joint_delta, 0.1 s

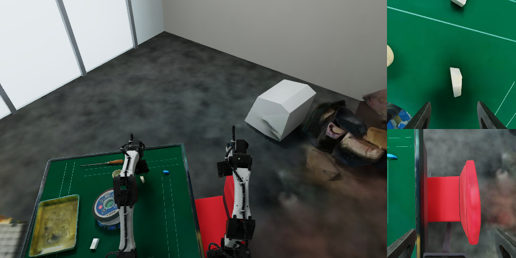R joints -13 77 99 -84 -6 -11, 276 -273 306, 47 0 -88, -1 -100 -1, 94. L joints -6 136 124 -72 0 -21, 486 182 69, 11 0 -99, 26 -97 3, 56. Camera -439 4 1328, 70 -10 -71, -14 -99 0

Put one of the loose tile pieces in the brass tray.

L498521495513506481501
